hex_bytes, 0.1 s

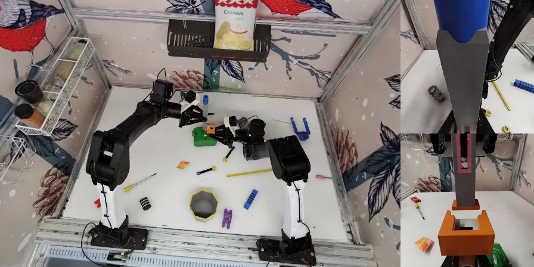R 60 818 511, -100 -1 9, 9 1 100, 16. L 23 707 513, 97 25 -7, -7 1 -100, 18. Camera 935, 1 85 53, 100 -1 0

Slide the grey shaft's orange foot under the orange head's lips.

800800800800800800FFF8058017FC800800800FFF
